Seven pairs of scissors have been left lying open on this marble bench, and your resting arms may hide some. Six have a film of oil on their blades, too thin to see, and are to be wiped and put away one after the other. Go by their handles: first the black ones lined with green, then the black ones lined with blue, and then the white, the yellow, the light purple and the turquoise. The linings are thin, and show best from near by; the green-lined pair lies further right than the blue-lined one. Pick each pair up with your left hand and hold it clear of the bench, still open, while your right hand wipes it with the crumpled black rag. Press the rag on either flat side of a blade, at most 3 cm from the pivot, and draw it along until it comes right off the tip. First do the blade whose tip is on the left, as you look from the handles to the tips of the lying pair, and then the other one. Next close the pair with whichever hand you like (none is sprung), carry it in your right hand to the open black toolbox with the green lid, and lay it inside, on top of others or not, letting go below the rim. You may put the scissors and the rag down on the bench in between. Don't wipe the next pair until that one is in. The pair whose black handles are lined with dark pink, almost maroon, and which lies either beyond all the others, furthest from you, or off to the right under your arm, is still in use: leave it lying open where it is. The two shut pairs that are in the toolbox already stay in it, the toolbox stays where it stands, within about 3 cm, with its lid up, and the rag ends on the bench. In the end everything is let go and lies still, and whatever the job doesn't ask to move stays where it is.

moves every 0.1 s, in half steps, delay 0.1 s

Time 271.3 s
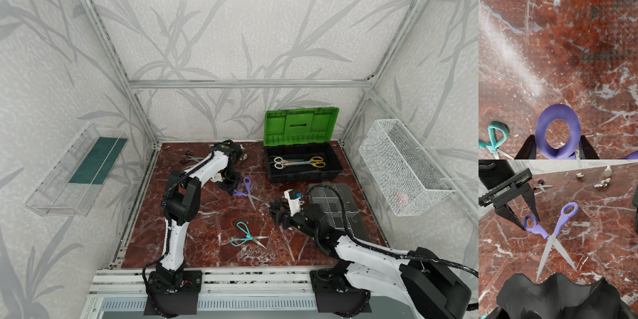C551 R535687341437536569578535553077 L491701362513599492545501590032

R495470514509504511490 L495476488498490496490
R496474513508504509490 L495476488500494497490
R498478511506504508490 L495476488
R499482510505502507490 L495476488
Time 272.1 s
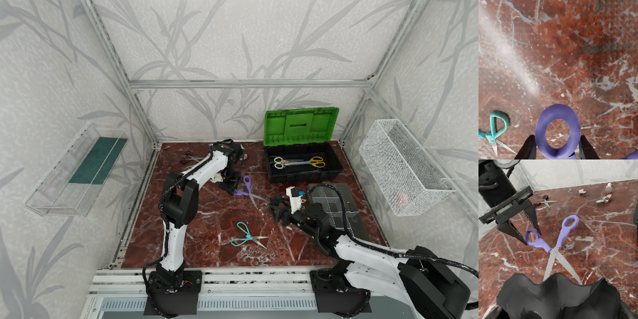C551 R534683343436529571576537553077 L491698361514599494541500591032

L499504499
L499504499
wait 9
R481504518496500496490
R462506536493498493490
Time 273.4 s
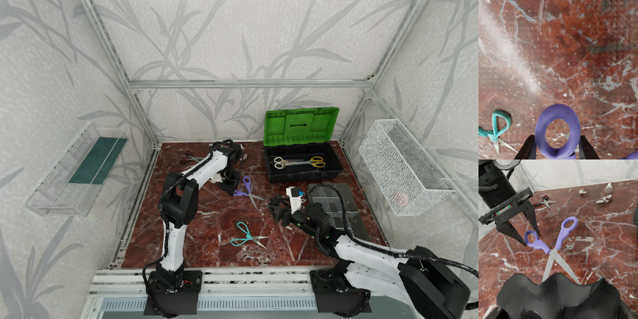C551 R534683343436529571576537553077 L491698360514599493540501592032

R445508556491498492490
R437506559493496493490
R435506558494496495490
R434506556496496496490
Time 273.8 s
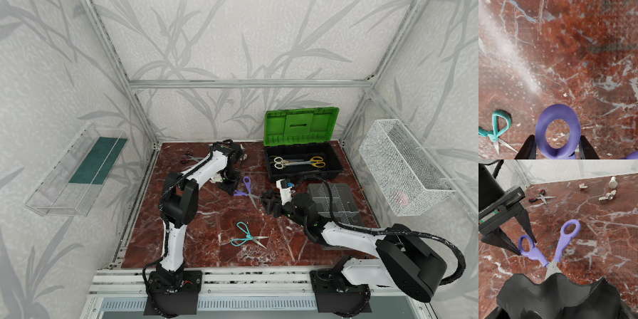C551 R526685352437536569578537551077 L491698360514599493540501592032

R434506556
R436508553497496497490
R445522547496498496490
R451532542494498495490
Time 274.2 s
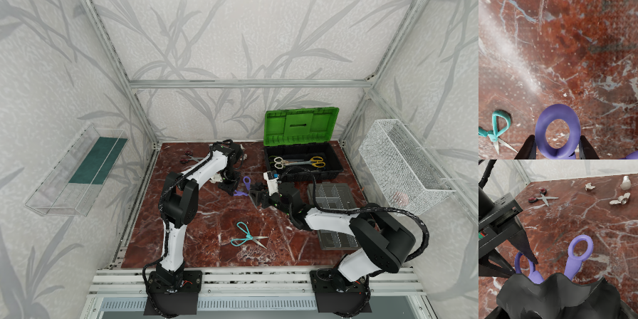C551 R516686362437538567577536552077 L491698360514599493540501592032

R473544524491498492490
R492548509491500492490
R514532491495500490490
R527526484498500490490
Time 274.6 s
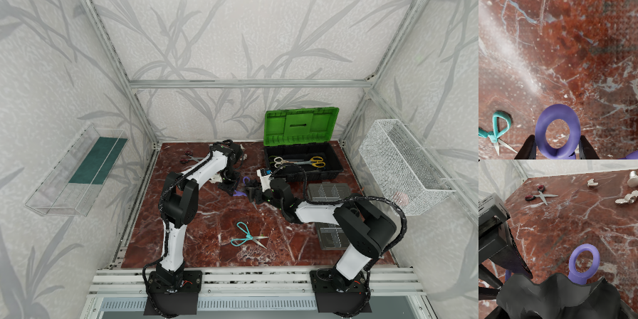C551 R511690366437541566578536552077 L491698360514599493540501592032

R535526475503496484490
R539526468507492477490
R542526465511490472490 L503500503
R543524466514488469490
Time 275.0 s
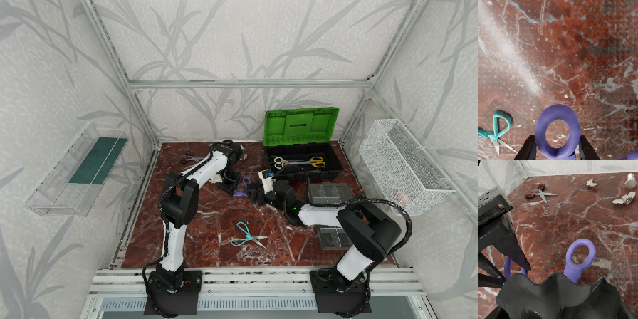C551 R514690364437540567578531554077 L491698360514599493540501592032

R549524466510492474490
R554524470506498478490
R559522470502502486490
R561520471499504489490
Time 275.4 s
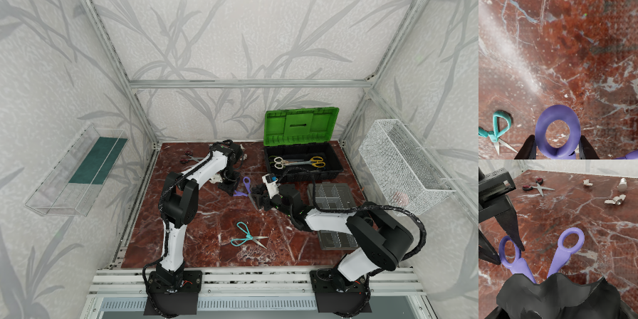C551 R520690360439541567578521558077 L491698360514599492540501592032

R555490471505504497490
R545460473513504504490
R499462489513496501490
R458480505508490497490
